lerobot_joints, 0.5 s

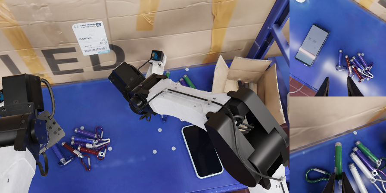R joints 33 127 90 -35 43 49, 455 -69 37, 56 -45 -70, -46 -87 20, 13. L joints -1 80 67 -57 -12 -29, 312 259 156, 35 21 -91, 50 -87 -1, 32. Camera 56 65 748, 47 -9 -88, -20 -98 0
{"right_j1.pos": 33.2, "right_j2.pos": 126.9, "right_j3.pos": 89.6, "right_j4.pos": -35.4, "right_j5.pos": 43.1, "right_j6.pos": 49.2, "right_grip.pos": 14, "left_j1.pos": -1.3, "left_j2.pos": 79.9, "left_j3.pos": 67.1, "left_j4.pos": -56.7, "left_j5.pos": -12.4, "left_j6.pos": -29.1, "left_grip.pos": 34}

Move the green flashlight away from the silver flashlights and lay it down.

{"right_j1.pos": 33.1, "right_j2.pos": 126.9, "right_j3.pos": 90.5, "right_j4.pos": -36.0, "right_j5.pos": 47.0, "right_j6.pos": 48.4, "right_grip.pos": 0, "left_j1.pos": -1.3, "left_j2.pos": 79.9, "left_j3.pos": 67.1, "left_j4.pos": -56.7, "left_j5.pos": -12.4, "left_j6.pos": -29.1, "left_grip.pos": 34}
